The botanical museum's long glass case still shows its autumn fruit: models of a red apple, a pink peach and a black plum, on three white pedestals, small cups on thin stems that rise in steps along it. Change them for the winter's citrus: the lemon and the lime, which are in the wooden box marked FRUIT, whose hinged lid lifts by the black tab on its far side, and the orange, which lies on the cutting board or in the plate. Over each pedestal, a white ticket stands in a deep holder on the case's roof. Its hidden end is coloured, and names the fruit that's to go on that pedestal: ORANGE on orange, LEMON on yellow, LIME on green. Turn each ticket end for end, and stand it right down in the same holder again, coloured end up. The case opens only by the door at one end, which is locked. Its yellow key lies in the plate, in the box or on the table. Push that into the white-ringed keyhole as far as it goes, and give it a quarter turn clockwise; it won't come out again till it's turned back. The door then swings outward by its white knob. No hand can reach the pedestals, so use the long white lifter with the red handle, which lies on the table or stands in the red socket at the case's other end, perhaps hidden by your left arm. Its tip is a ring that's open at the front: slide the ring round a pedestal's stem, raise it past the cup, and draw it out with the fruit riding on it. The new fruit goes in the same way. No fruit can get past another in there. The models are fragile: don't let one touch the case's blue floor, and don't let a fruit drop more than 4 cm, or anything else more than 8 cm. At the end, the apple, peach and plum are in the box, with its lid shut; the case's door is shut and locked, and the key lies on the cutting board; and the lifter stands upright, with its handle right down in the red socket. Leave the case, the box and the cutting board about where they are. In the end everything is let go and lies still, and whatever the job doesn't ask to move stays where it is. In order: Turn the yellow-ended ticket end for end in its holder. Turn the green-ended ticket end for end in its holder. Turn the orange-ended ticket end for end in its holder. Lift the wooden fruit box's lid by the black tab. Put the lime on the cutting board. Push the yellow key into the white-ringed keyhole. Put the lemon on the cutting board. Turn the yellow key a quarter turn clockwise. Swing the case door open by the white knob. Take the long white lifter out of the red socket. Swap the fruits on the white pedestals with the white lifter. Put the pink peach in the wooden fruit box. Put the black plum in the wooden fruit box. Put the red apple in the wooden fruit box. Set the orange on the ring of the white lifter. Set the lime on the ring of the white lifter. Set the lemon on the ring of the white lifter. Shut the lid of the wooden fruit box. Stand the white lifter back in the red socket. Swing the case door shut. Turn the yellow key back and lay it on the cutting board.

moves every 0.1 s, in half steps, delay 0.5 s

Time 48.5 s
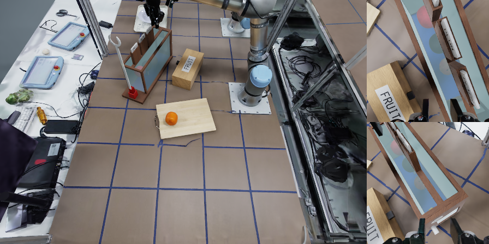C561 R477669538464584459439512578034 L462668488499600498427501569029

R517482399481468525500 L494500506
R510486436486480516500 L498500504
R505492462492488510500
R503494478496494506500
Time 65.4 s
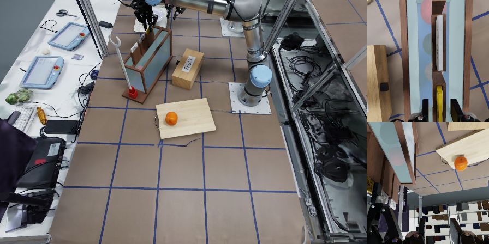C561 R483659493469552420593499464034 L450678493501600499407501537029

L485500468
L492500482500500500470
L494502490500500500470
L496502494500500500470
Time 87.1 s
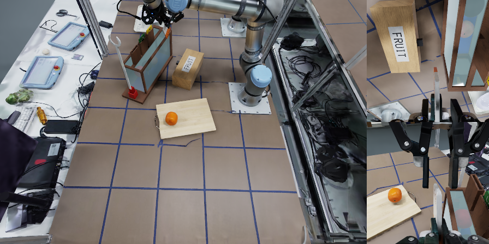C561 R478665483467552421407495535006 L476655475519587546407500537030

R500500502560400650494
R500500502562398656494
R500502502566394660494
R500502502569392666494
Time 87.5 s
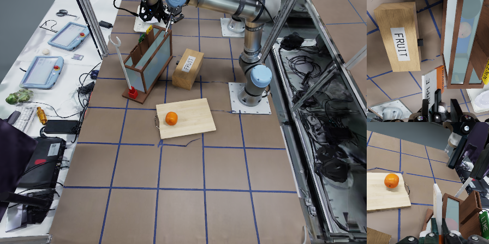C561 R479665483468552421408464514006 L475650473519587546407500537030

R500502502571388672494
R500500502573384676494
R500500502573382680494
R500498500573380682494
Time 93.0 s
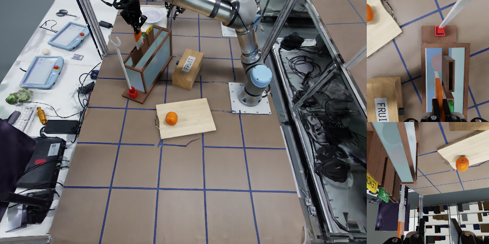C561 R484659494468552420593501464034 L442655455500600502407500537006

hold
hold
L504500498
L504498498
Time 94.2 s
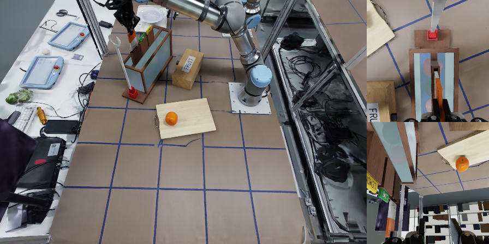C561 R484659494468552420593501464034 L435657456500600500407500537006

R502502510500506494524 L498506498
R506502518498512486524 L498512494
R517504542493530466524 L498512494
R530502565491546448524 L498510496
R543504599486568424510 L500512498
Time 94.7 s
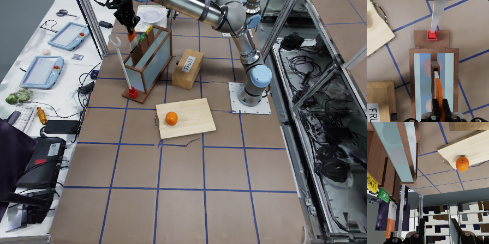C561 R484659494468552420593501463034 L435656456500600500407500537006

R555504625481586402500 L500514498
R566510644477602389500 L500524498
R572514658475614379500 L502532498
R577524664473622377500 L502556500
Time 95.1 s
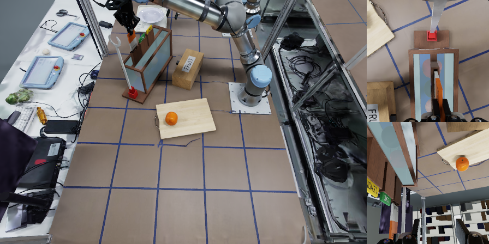C561 R484659496467553422591495459053 L435657455500600500407500537006

R577532666471628377500 L502576500
R579542666471632381500 L502594500
R579550664471636383500 L502606500
R578558662471638385500 L502594500
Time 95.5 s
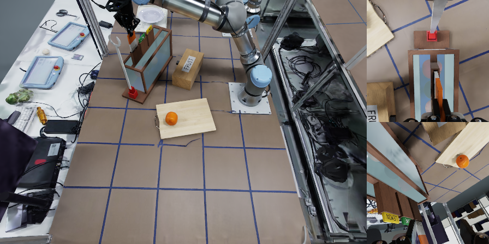C561 R490660509464560429565462434058 L435659455500600500407500537006

R576564660471642387500 L502580500
R576570656473644391500 L502554500500500498523
R576576654473646393500 L502532500500500498523
R572578644477642401500 L502516500498500500523
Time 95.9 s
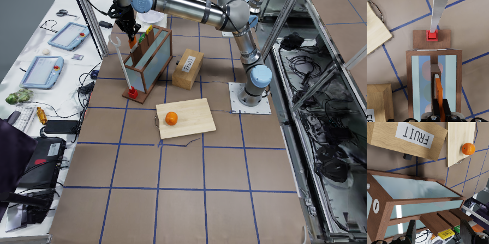C561 R499663528464572441498436423058 L435667455500600500407500537006

R568580636479636407500 L502506500498500500523
R559572616482620420500 L500486500498500500510
R551564601486604430500 L498468500
R540550577489580448500 L504446500
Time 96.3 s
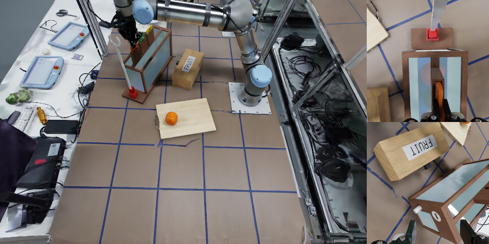C561 R506669545468581450437443447058 L435676455500600500407500537006

R530536557493560460500 L510432500500496498500
R519524535495538476500 L538446499500484498509
R513514522498522486500 L562462498500472498509
R508508512498512492500 L612482493502452498509
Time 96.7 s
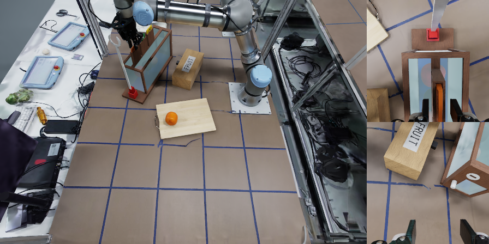C561 R515679564478588459403478506058 L435678455500600499407500537029

R504504506500506496500 L652496490502436498508
R502502504 L688512489502420500500
L712522490502408500500
L703554518492400508500
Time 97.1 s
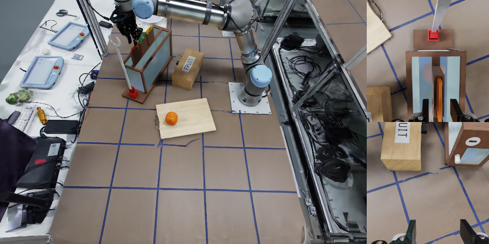C561 R518684572483590461406497533058 L436671455500600499407500536029

L687582545484396516500
L642616582471400525500
L605642611461404531500
L580658630453408535500
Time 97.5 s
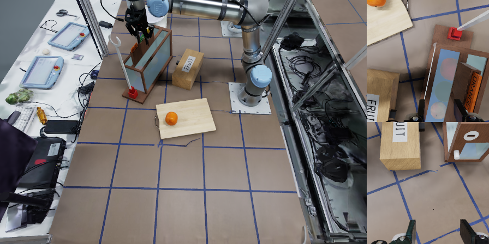C561 R519685573484591461407499537058 L452669454501600500401501512038

L566664638449412537500
L560666644447412539500
L560668644447414539500
L558666644447414539500
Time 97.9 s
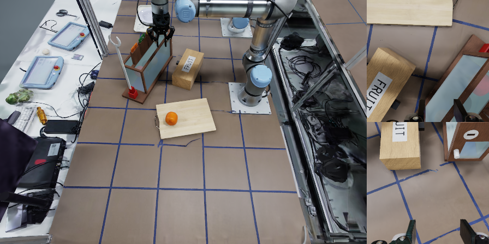C561 R519685573484591461407499537058 L474677458496600493405495471037

L560662642447416537500
L553646627453426535500
L547630615457434531500
L538600587467450525500
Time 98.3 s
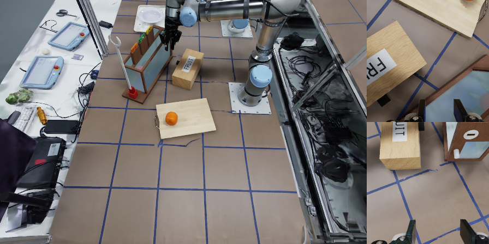C561 R519685573484591461407499537058 L482696475489595470424473441037

L530576565475462519500
L519550541482476510500
L513530526490486506500
L506518514494492502500
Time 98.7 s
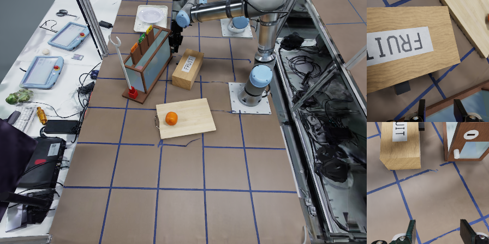C561 R519685573484591461407499537058 L489715491491584447454449427037

L504510506
L502506502
L502504502
hold
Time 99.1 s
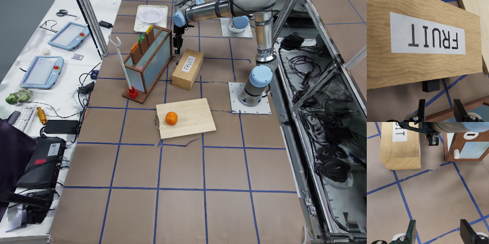C561 R519685573484591461407499537058 L493725500494577436472438427037

hold
hold
hold
hold
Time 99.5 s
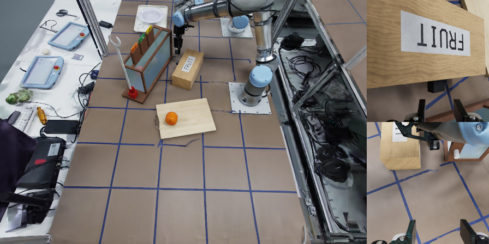C561 R519685573484591461407499537058 L493726501495576435474436427037

hold
L500514488
L497528476
L497556454
L496578434
L496580434
L498572438
L499552456
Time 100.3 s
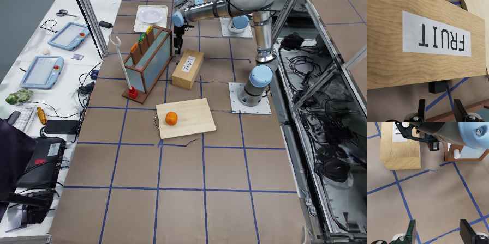C561 R519685573484591461407499537058 L493727501495576435474436428037

L499532472
L502506484500494502500
L502484490502488504500
L512444492506470510500
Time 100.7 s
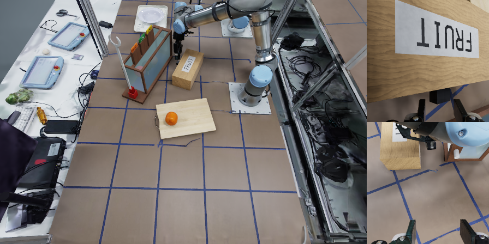C561 R519685573484591461407499537058 L493735495495576435474436428037

L520406491510454514500
L544376485522438517500
L565358478530428517500
L593360469542426515500
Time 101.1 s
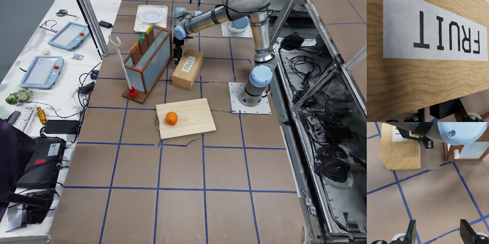C561 R519685573484591461407499537058 L493739491496576435474436428037

L615366465552428513500
L639388458562436508500
L653408454572442506500
L665438451580454504500
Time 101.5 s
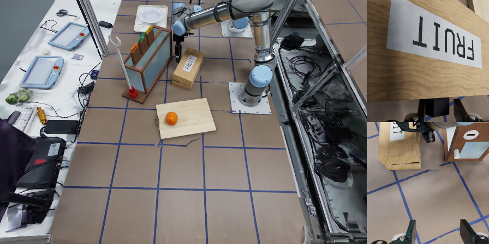C561 R519685573484591461407499537058 L495733490501577437486437423038

L671460451586462504500
L673486453590476502500
L675506453592486501500
L669532455592500501500
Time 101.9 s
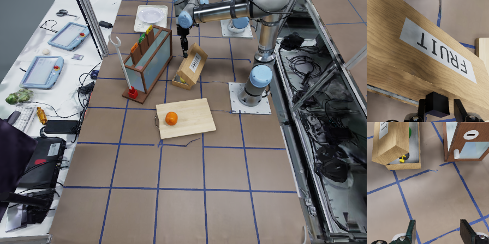C561 R519685573484591461407499537058 L506716487513588454514453413038

L665554459592512501500
L651584464588526504500
L639606468586536506500
L613620477574542508500
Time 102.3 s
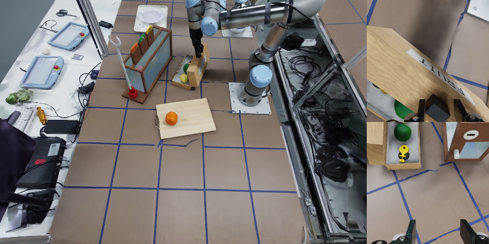C561 R519685573484591461407499537058 L529708479518598494533488406038

L592626483566546510500
L566616490552544511500
L548606495542542511500
L532586497530536509500
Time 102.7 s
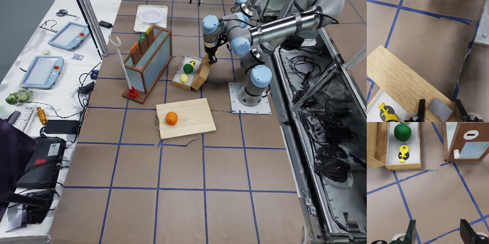C561 R519685573484591461407499537058 L549714473520593529529523407038

L520570497522530507500
L512548500514520506500
L508530500508512504500
L500504490506506502500
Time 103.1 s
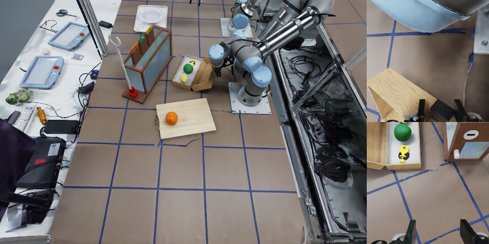C561 R519685573484591461407499537058 L561729470525583550511549414038

L493482480
L481456467500504500500
L471434455498506502500
L459430463490520512540
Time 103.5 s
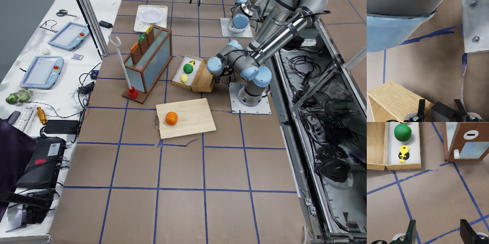C561 R519685573484591461407499537058 L564738470529578555499558419038

L451430473485534522540
L436430492475560539540
L422430508467582553540
L408424517458600563530
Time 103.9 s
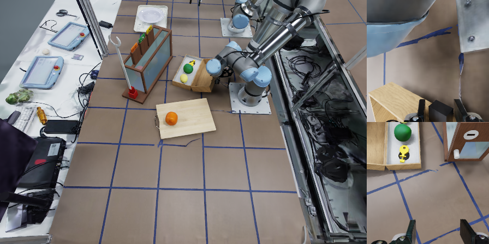C561 R519685573484591461407499537058 L563736468530577556496559420038

L399418523454610571514
L389412529450618577506
L383408533450624579505
L376434563464630567500
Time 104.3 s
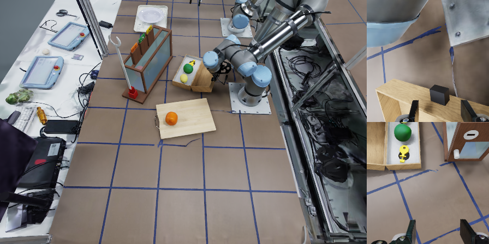C561 R519685573484591461407499537058 L558728464531583547481554418061

L371460594475636553500
L371492622489638530500
L374516640496636514500
L390526633500622506500
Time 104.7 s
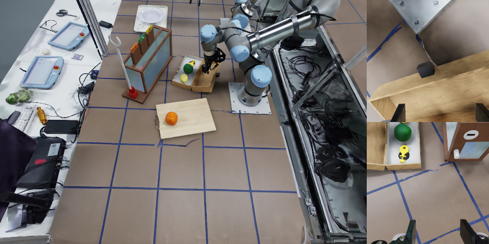C561 R519685573484591461407499537058 L546720466520596518434527430084

L403528623500608502500
L427524594500584500500
L444518572500562500500
L463512545500540500500
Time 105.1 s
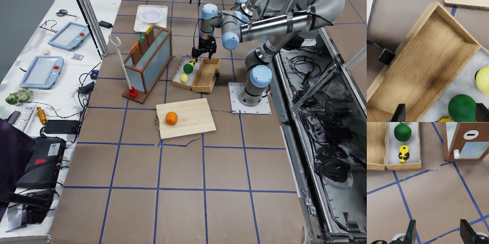C561 R519685573484591461407499537058 L531714475501600501403502475084

L479506527500524500500
L488504514500512500500
L494502508
L496500504
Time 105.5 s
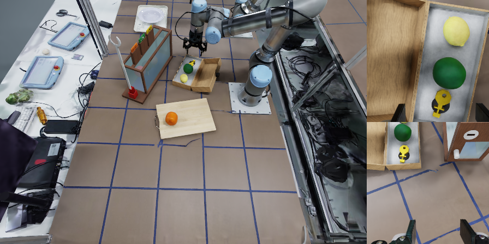C561 R519685573484591461407499537058 L519717489500600500402500521084

hold
hold
hold
hold
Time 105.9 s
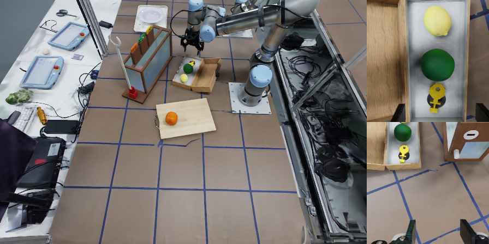C561 R519685573484591461407499537058 L516718494501600500406501533084

hold
L498510492
L496522486
L487552464
L480578445
L478604441
L480622443
L489628462
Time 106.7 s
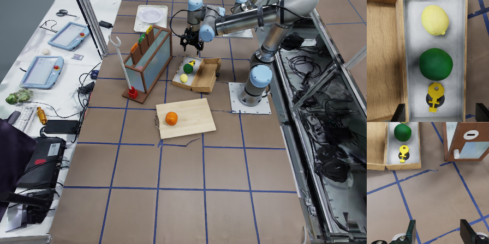C561 R519685573484591461407499537058 L515718494500600500406500534084

L495628480
L500606490
L502582496
L504556498500500502460
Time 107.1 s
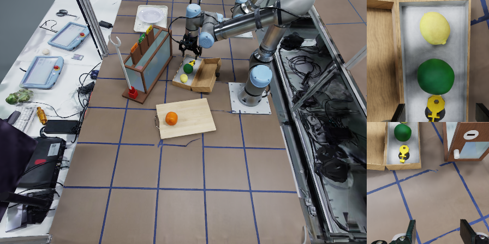C561 R519685573484591461407499537058 L514724490500600500406500534084

L504534498500500502460
R502502488502490500500 L504520500500500500460
R501504478504480502500 L502512500500500500460
R501510448510452504500 L502506500500500500460
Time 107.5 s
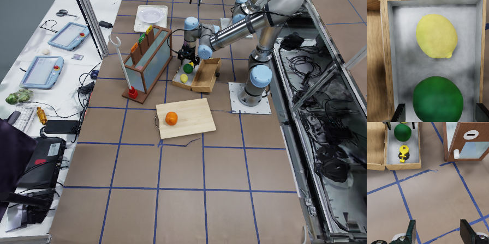C561 R519685573484591461407499537058 L512741486500600500406500534084

R500514422516426508500 L508500500500500500460
R501524384522390509500 L508482500500500500460
R500532354528360513500 L506462500500500500460
R500546336528336513500 L504412508
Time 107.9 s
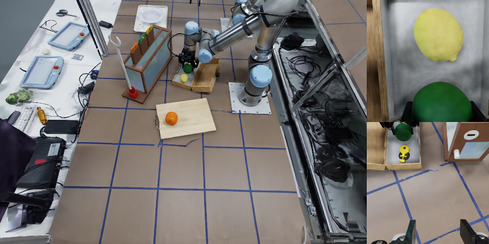C561 R519685573484591461407499536058 L512745486499600500406499534066

R501558326528322513500 L498364516
R501574324526314509500 L506354486
R501586326522310507500 L513354456
R501600332520308503500 L525390403
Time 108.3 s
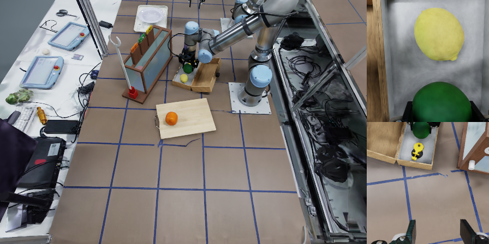C561 R519687564492593464401495509058 L512745486499600500406499534065

R502608336516306500500 L532424359500502500490
R500618344514306494500 L541460321
R500624352514306488500 L548488295500504498490
R500626364512314484500 L554496278
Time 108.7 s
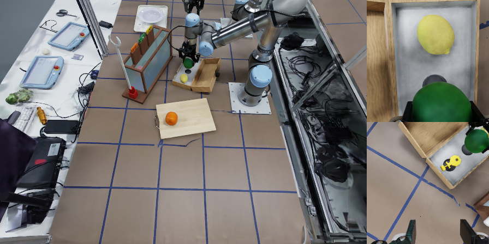C561 R519693544509597476420493441058 L512732486499600500406499534065

R501628374511320480500 L558498268500504498490
R499616392509342480500 L556518266
R499604406509360480500 L554536264500504500490
R500580428508394484500 L542574293
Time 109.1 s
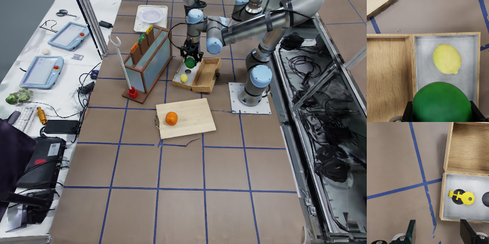C561 R519705524520598496487499401058 L515721471499600500406499535065

R501560446506420488500 L529602321
R501538466504450492500 L518602367
R499522480502470496500 L511594406
R500512490502484498500 L508566444
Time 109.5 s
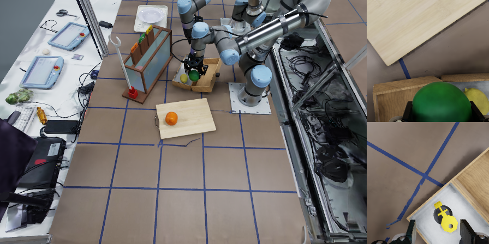C561 R519720509522596518558502419058 L521722443500600500407500536065

R500506496502492498500 L505542468
R500504498 L504522484
L504512494
L502506498
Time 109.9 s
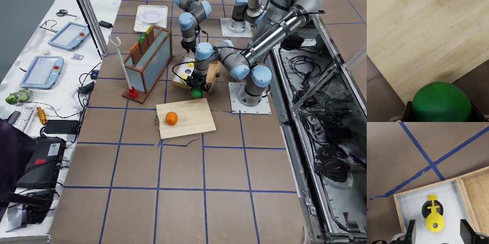C561 R519728502518594527584499446058 L524731421499600500407499537065

L502504500
hold
hold
hold
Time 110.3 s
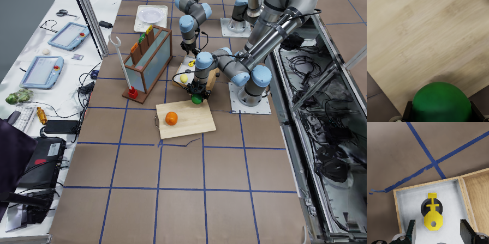C561 R519729501518594529587499450058 L525737416499600500407499537065

hold
hold
R500514502 L498508500
R500528502 L498520500
